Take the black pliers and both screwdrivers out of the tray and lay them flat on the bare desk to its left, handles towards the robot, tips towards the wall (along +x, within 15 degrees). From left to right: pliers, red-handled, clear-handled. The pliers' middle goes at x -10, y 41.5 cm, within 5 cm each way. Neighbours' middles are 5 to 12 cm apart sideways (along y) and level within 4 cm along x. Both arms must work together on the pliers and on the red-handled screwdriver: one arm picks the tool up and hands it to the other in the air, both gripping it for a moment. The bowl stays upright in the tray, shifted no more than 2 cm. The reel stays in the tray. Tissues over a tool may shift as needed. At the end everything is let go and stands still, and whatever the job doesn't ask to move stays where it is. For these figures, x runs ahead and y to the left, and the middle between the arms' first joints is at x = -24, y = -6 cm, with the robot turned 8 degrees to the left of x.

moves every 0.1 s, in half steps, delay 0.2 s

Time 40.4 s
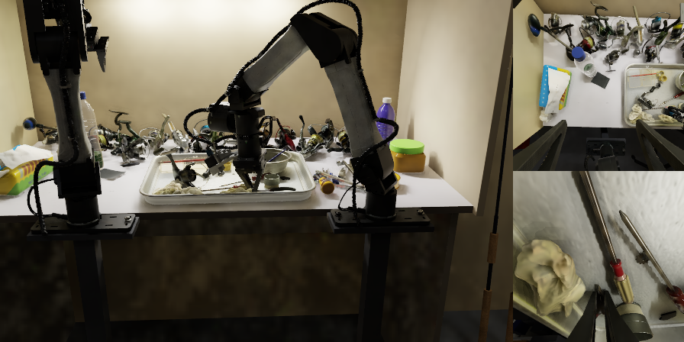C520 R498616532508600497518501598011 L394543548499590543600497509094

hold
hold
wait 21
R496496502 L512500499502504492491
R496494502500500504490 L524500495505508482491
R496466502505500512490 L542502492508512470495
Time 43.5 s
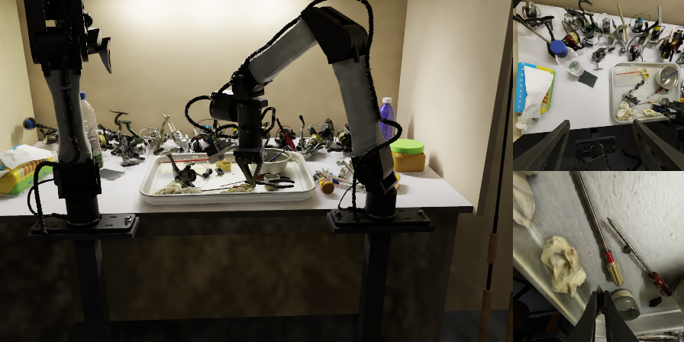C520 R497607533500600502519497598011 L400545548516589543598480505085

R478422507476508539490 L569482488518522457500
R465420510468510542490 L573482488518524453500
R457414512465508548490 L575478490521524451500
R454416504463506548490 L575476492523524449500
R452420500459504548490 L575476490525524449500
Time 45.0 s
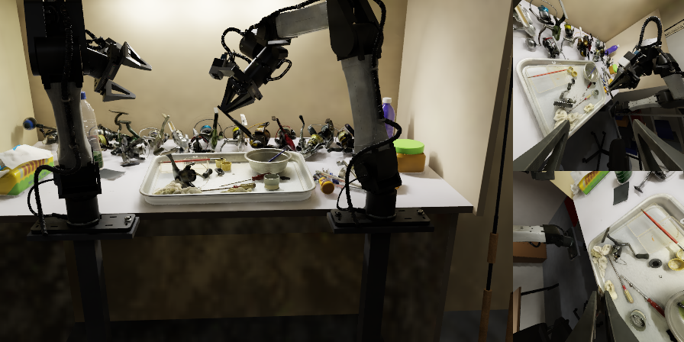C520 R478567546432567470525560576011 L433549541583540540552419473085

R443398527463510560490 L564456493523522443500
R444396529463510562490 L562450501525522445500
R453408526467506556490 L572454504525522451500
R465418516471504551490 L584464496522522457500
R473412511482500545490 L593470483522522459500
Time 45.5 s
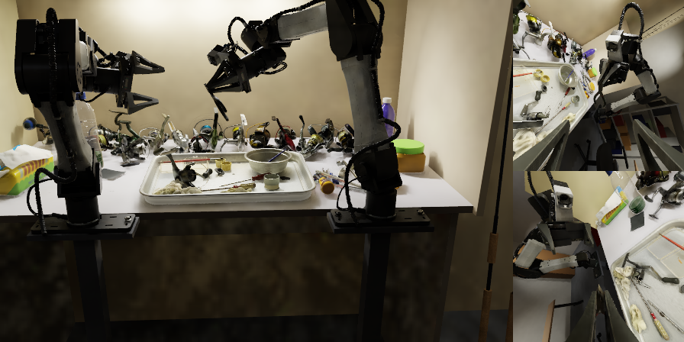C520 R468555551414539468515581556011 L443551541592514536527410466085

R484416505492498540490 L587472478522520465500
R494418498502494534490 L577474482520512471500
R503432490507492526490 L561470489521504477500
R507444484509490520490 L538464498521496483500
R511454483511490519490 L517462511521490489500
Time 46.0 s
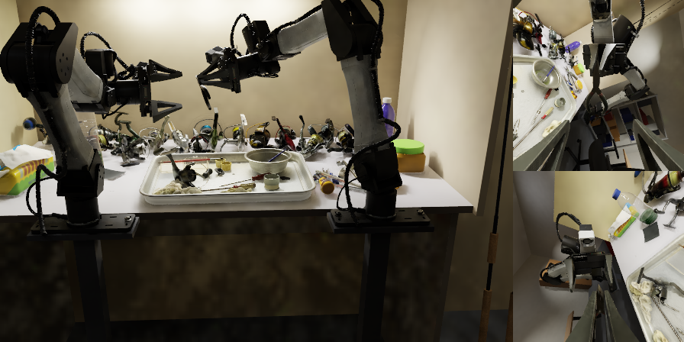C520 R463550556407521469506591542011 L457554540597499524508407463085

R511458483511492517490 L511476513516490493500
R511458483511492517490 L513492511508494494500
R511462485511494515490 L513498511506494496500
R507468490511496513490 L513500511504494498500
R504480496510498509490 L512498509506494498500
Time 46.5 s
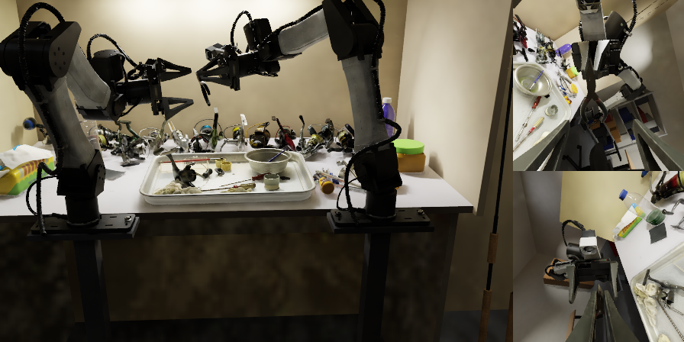C520 R463547555407516467501591542011 L462551540597493524504410457085

R502494502 L506496508506494498500
R500506504 L502496508506494498500
R500510504 L500494506508496498500
R498510502 L502494504508496498500
R498508502 L502494504508496498500
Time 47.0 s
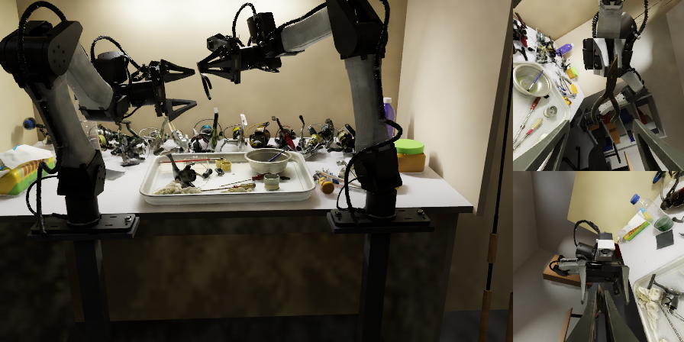C520 R464542554407513466495588546011 L463552541597493525504409458085

R498506502 L500494502506498500500
R498506502
R498506502
R498504502
R498506502
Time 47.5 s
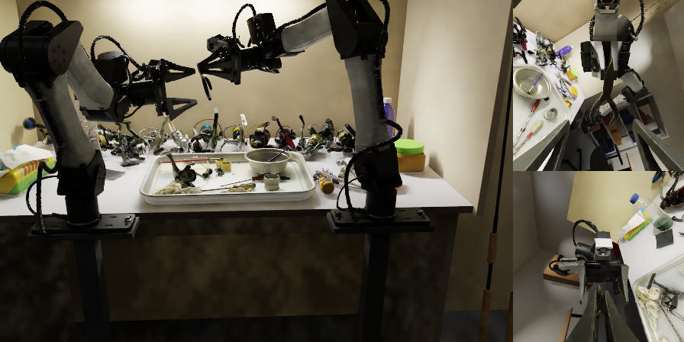C520 R464543553407513466496589546011 L463551541596492526504410456085

R498504502
R498504502
R498504502
R498504502
R498504502
R498504502
R498504502
R498504502
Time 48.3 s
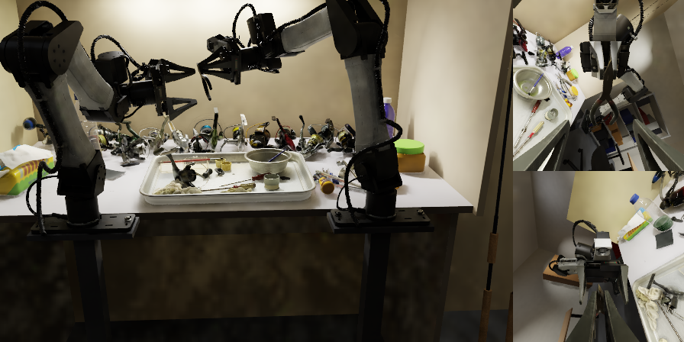C520 R464543554407513466496588546011 L463551541596492526504411455085

hold
hold
L523502489
L543502478
L555502483
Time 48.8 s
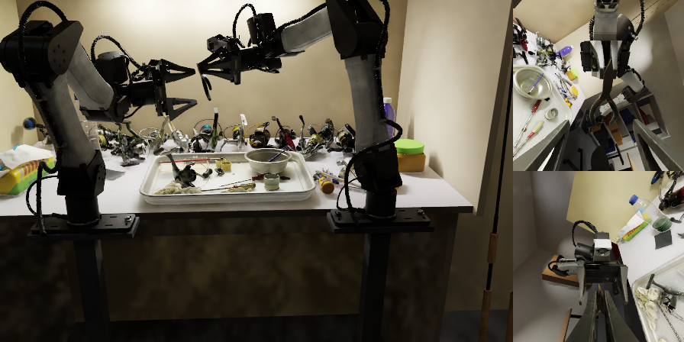C520 R464543554407513467496588547011 L464551541596492526504410456085

L552504499
L533508516498490500500
L521504521498490500500
L511502521500492500500
L507500516
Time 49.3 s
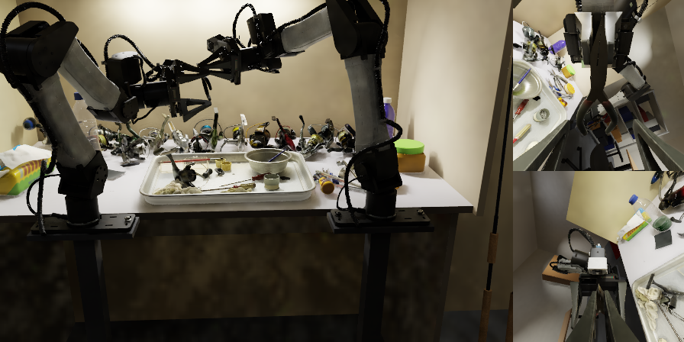C520 R464543554407513467496588546011 L473551537597492523503411455085

L505500512500496500460
L506502508500498500460
L506500506500498500460
L506498506502500500460
L506498506502500500460
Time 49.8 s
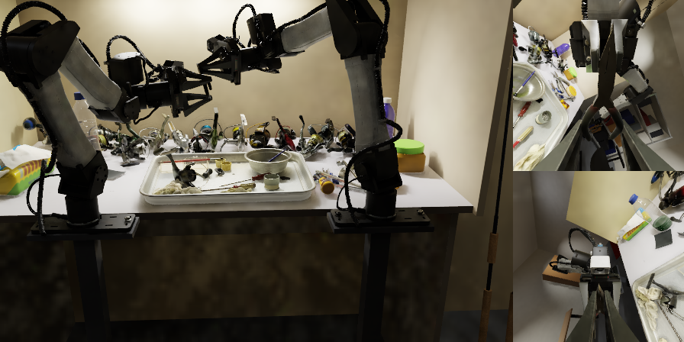C520 R464543554407513467496589546011 L473552539596492526505411456049

L504498504500500500460
hold
hold
hold
R498502500498500498516
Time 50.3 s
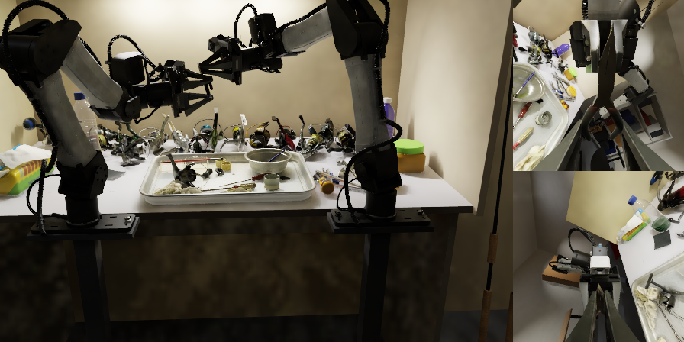C520 R464543554406513467496588547011 L474552539596492526505411456049

R498502500498500498516
R498500498498500500513
R498496498
R500494498
R500494498
R526498505506498498500 L476508499498498508490
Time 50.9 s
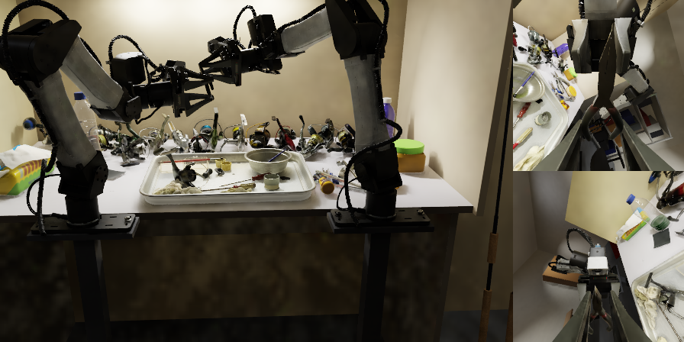C520 R464544554407514467497589545025 L474552539596492526505410456049

R551500513510496497500 L456518496495496518490
R556516511523492489500 L433528488490496530490
R552532505529488483500 L423536478488498535490
R536542492523488483500 L443540473486504531490
R533562482521486477500 L444558467478508535490
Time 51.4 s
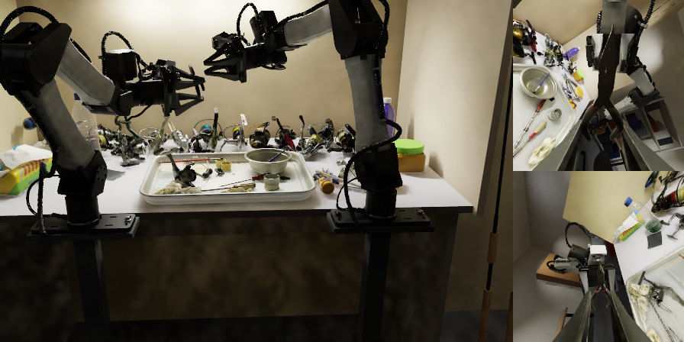C520 R468543557407519468499585553025 L466552541594500533515411457049

R533568482523486473500 L440570463474508537490
R529554487521488477500 L444556463478508529490
R531552486523486475500 L444552453480508529490
R533554486525486473500 L443552447478510529490
R529544489521486477500 L450540451481510523490
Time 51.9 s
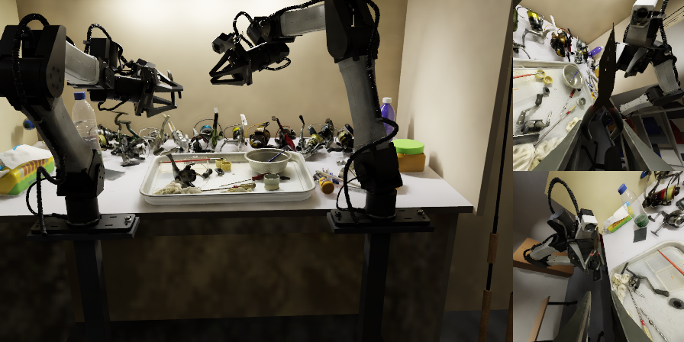C520 R471550556413535466504574567025 L452559542589524539538414466049

R529548485521484477500 L446544451479510523490
R529550483523482475500 L445550447477508525490
R525544483519484477500 L452540453479506521490
R523546483521482475500 L448540453479504523490
R525548483523480475500 L444540453479504525490
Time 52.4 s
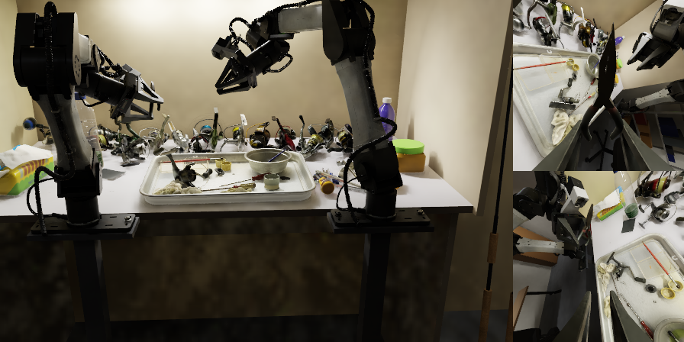C520 R475557556421552468507560580025 L438566540581546537556422474049

R523542485519482479500 L452532461481502519490
R525544483519480477500 L450534461479502521490
R527546485521478475500 L446536459479502523490
R523540485517480477500 L454528464479500519490
R525542485519478477500 L448532463479498521490
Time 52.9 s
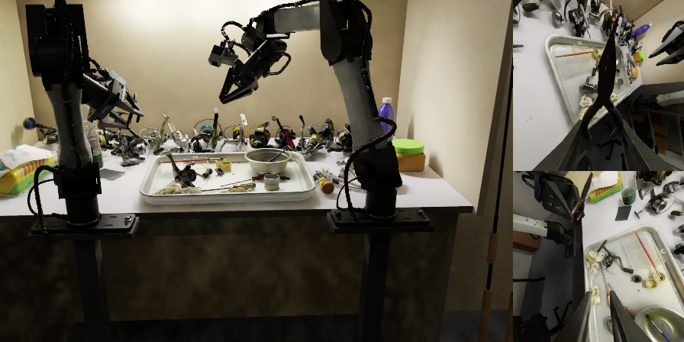C520 R478564556431567471506544589025 L425572537569563535572433480049

R527544485521476475500 L446532461479498523490
R527540485517478477500 L454528466479496517490
R529544483517476475500 L450532465477496519490
R531550484517474473500 L446534465477496521490
R529546483513478475500 L456528468479494515490
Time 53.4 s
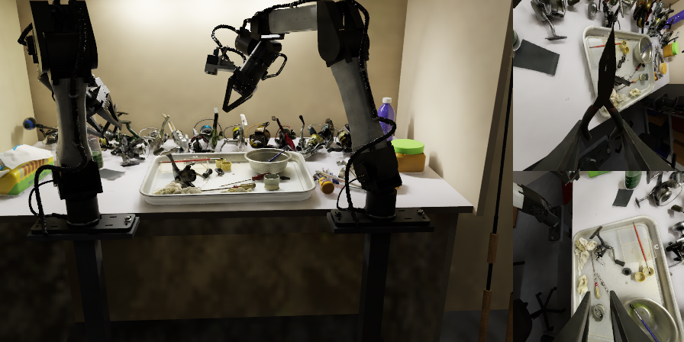C520 R480570555443579476499528596025 L412578535553579532585449487049

R531550480513476473500 L450530467479494519490
R535556480514474471500 L446534469479494523490
R535554478509478472500 L451530473481494517490
R537558478510476470500 L443532477483494521490
R537558480514474469500 L435534481485494525490
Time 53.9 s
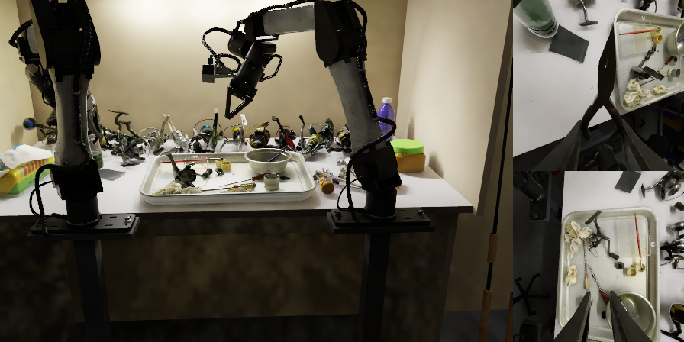C520 R481575555455588483489513598025 L399583531536590526593464495049

R535552482511476473500 L445528485489494523490
R535552482512474471500 L439532487487494525490
R535552486514472471500 L433538484487492527490
R533548486511476473500 L441538485487492523490
R533552486511476473500 L439548483487492523490
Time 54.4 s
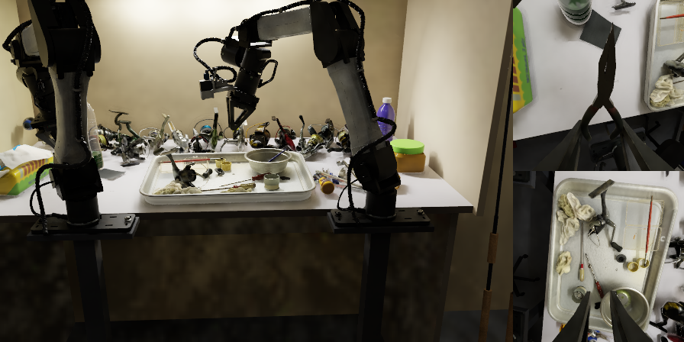C520 R484581554470595488477505597025 L387588529518596520598481500049

R533552488511474473500 L441560479485492521490
R533550490513474473500 L441570475483492521490
R530558492513474473500 L447582473483494517490
R528566491513474473500 L455588476487494513490
R528568493513476473500 L461590476489494511490
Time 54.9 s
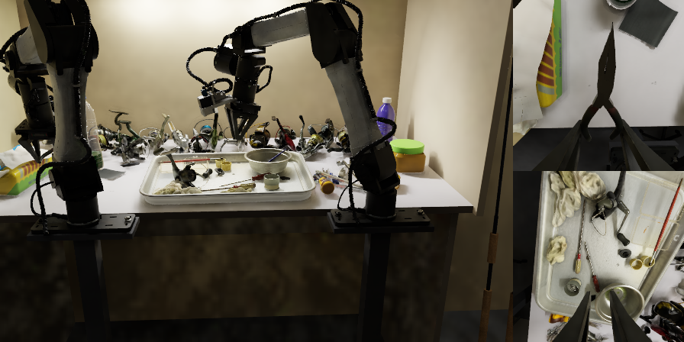C520 R487587552484599495463498593025 L374595528500599514600500505049

R524554495509482478500 L475568481492496508490
R522558497509486480500 L491556484492498500490
R522558497507488482500 L503546482490498493490
R524562495507488484500 L513550475487498487490
R522558493505490484500 L520548471485498485490
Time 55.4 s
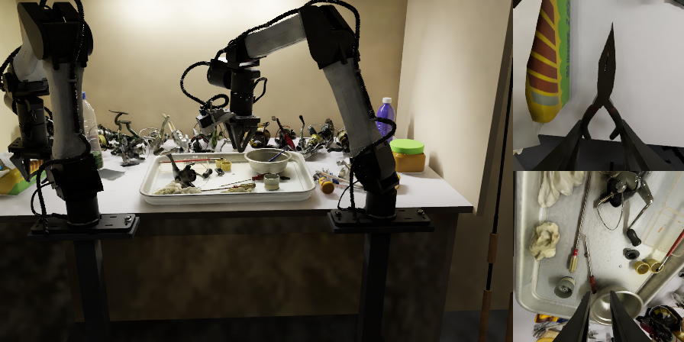C520 R488595552493600503453494588025 L367606527492599509600507506049

R520550495505490486500 L524544469487498485490
R518542495503492488500 L524538469489496487490
R518540493501492488500 L524536469489496487490
R520540491501494488500 L524536469489496487490
R523542489499494486500 L524536469487496485490
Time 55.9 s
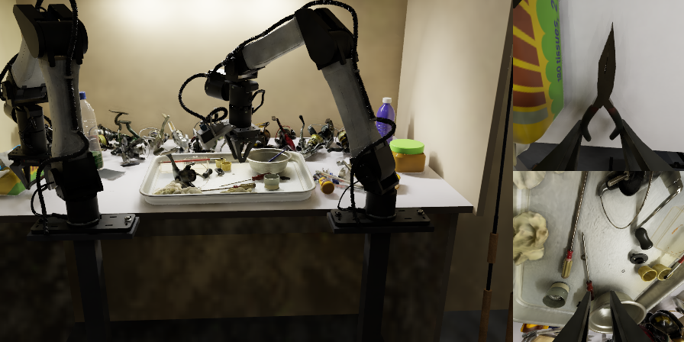C520 R488602553496600508449491585025 L366611527495600505600505505049

R525542487499494486500 L526536467487496485490
R523536487499494488500 L526530469489496487490
R525530487497496488500 L524524471491496489490
R523524489497496490500 L523520473493496490490
R523520489495496490500 L524520471493496490490
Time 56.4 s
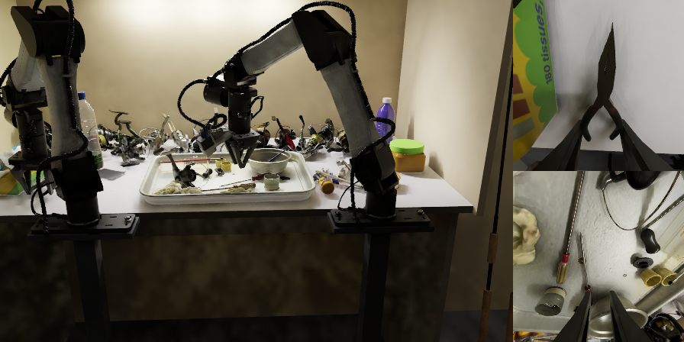C520 R488605553497599511447490584025 L367614526497600502600503505049

R525522487495496490500 L524520471491496489490
R525522485495498490500 L524520471491496489490
R523520487495498490500 L521518475493496490490
R516512493496498492500 L517512483494498492490
R510504497 L513506491496498494490
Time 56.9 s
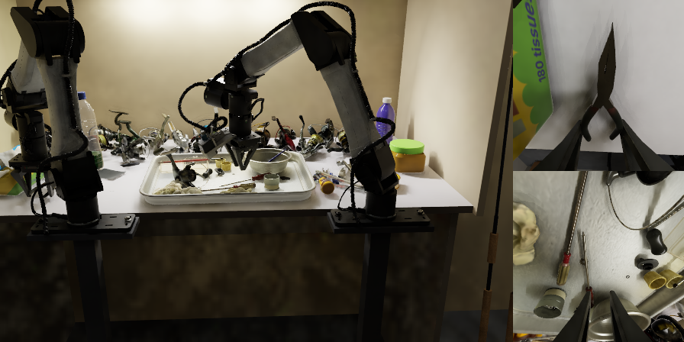C520 R489607552499599510446491583025 L368615524498600501600502506049

R508500496 L508502494
R506500496 L508500496
R506500494 L506500496
R506500494 L506500496
R506500496 L506500496
R504500496 L506500496
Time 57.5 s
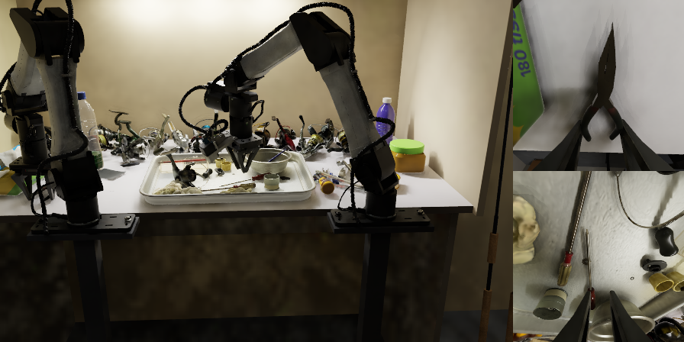C520 R490608552501600510445492583025 L368616523499600499600501506049

L506500496
L506500496
L506500496
hold
hold
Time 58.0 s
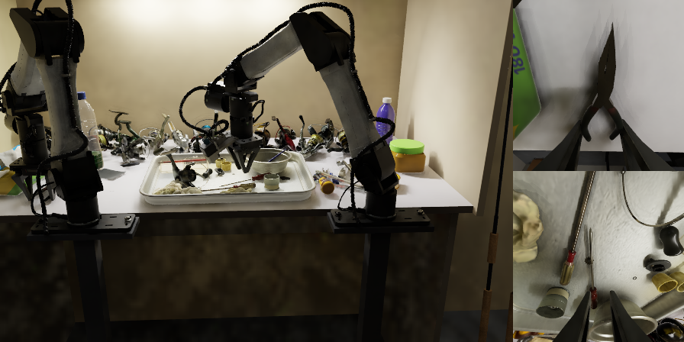C520 R491608551502600509445493583025 L369616522500600498600500506049

hold
R508516498496502498500 L500496502
R516532497494502494500 L500494500
R518546495491502489500 L500494500
R514550495491500489500 L500496500
R508538498494500492500 L500494500500500500520
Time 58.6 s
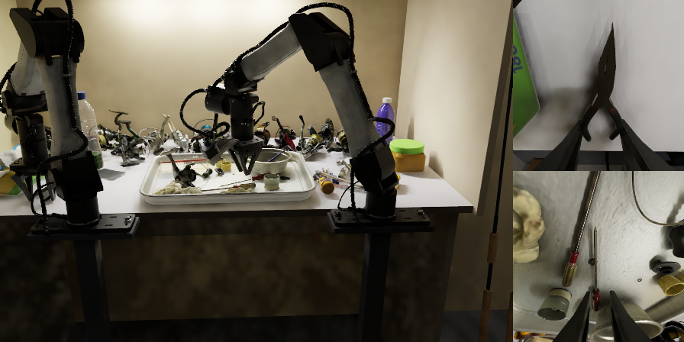C520 R492610550504600507444496583025 L369616522501600498600499506049

R504524502 L500494500500500500520
R500510504 L500494500500500500517
R502508506 L494496504
R502508506 L494482504
R502508506 L494466504
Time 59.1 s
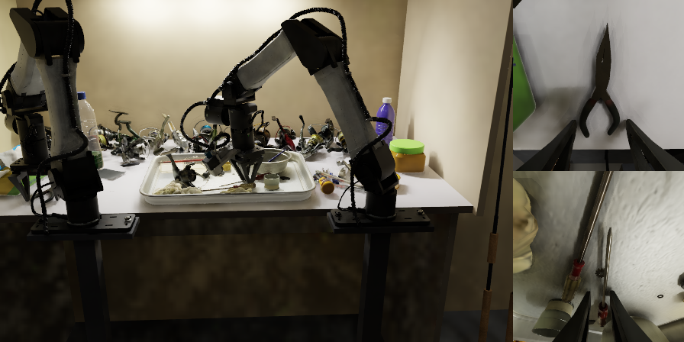C520 R494616549509600503444502583025 L370616522502600497600498506067

R500508506 L494442506
R500508506 L489422509504500506500
R500508506 L497412510506500504500
R500508506 L510412505506498500500
R500508506500500500475 L532422500508496494476
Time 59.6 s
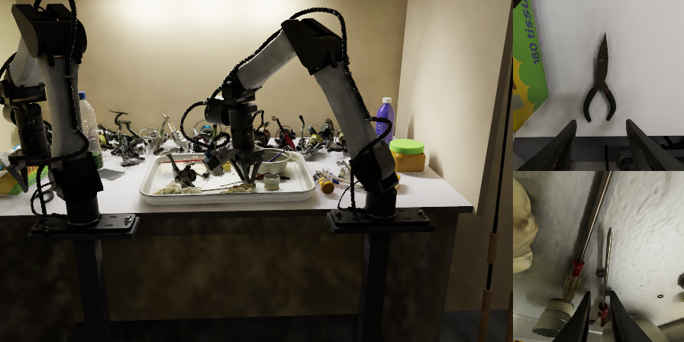C520 R494616549509600503444502583025 L369609522502600497600498506067

R500508506500500500475 L550430501511494491476
R500502506500500502491 L570442502515492487488
R498494506 L580452508519492483500
R498488504502500504500 L584458510523490483500
R498482504504500506500 L588468509523490481500
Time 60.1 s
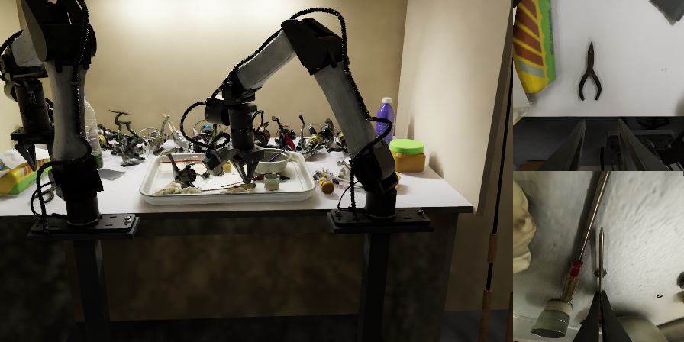C520 R494616549509600504444502583003 L376596522505600503599495510044

R498476500504504506498 L592474505521490479500
R498472498504506508498 L592476505519488477500
R499466490505514510498 L590476507521488477500
R495460482507524512498 L590476507521488477500
R491432478511522519498 L580478506519488479500
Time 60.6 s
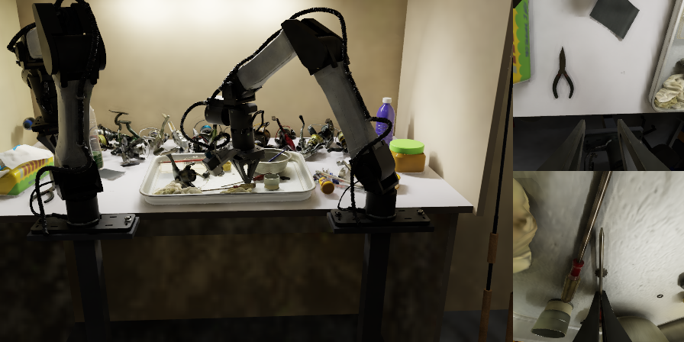C520 R494616549509600504445502583003 L391588522513598516598485514044

R483404475515516527498 L570480510517488481500
R477380475518508533498 L562484509517488483500
R477396483517506529498 L544490510513492487500
R471402486502514530498 L552486511515490485500
R469410484486524531498 L561482513517490483500
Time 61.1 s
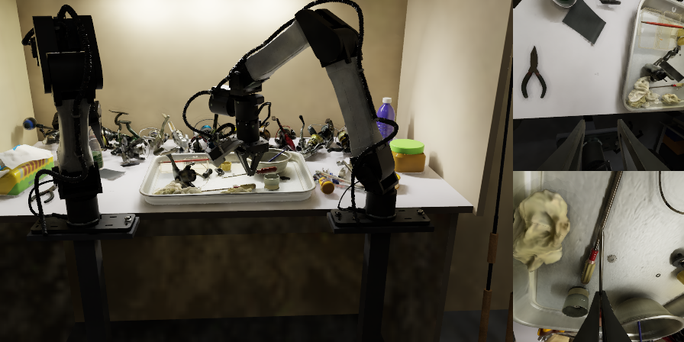C520 R495607545503600508451494587003 L405584522521594527595474517044

R461414488474532533498 L577476514523490481500
R446410495470538538498 L579470518527486481500
R446416501466542538498 L577468522527484479500
R450430497458542534498 L575466530529480479500
R450442493454542532498 L570464538529476479500
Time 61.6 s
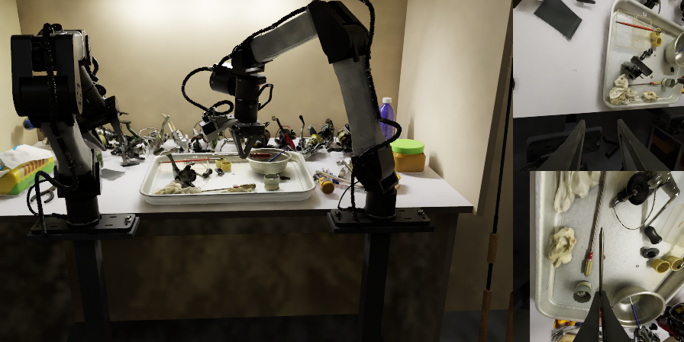C520 R491595544491600502463494593003 L419581520529590534592464516044

R448448491452540532498 L566462543531474482500
R448444491452540532498 L564460549533470482500
R444438493452540532498 L563454553537466480500
R442434495452542534498 L567448556539464478500
R444434495452542534498 L569442560541462474500
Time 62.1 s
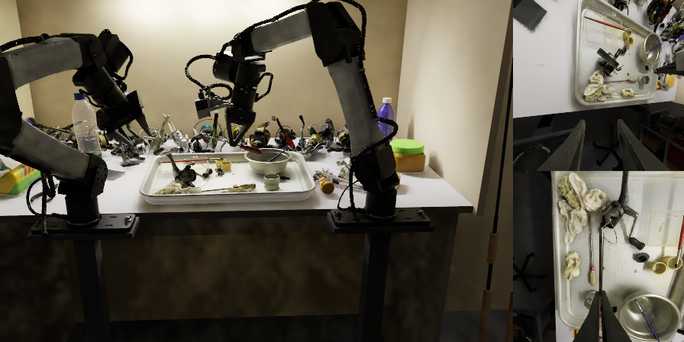C520 R484589545476596484486513598003 L435577517538583541588454514044

R444434495452542534498 L571440562542462472500
R442430497452542534498 L575440562542462470500
R440428499452540536498 L579440560540464470500
R440426501452540536498 L583438558540464468500
R438424507454540538498 L585442562540466466500
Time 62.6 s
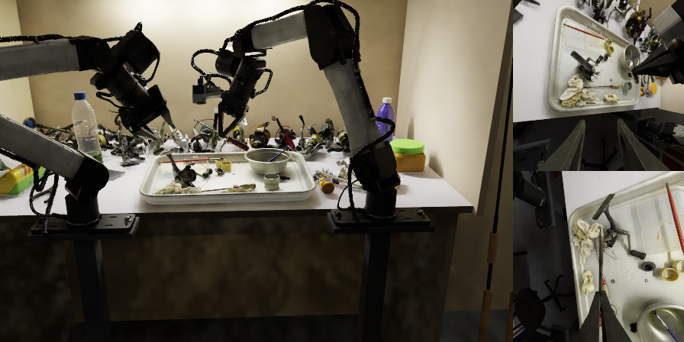C520 R477583545459586470507536593003 L449573518539575554583446514044

R437424513458540538498 L585444564538470464500
R443430515470530534498 L565444557534476466500
R447434515474526533498 L553456557528480469500
R453438512476522531498 L543468554523486475500
R457440512478520531498 L539474552521488477500
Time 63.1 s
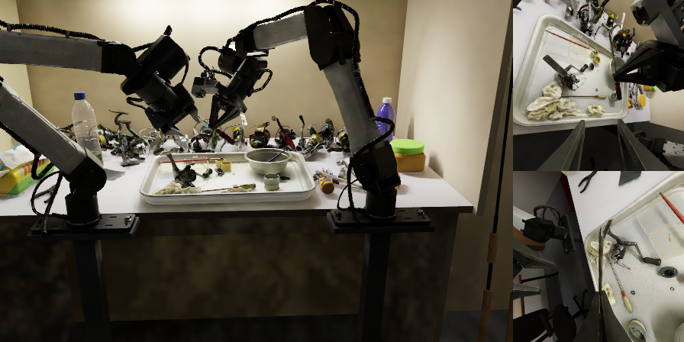C520 R471578544444573462522558579003 L461571524537566566578440516044

R463444512482518529498 L535478550521490479500
R471448511487514527498 L530474542521494481500
R478448509493508526498 L526472537519496483500
R480444509499504524498 L526472535519496485500
R482444507501502524498 L526476535517498487500
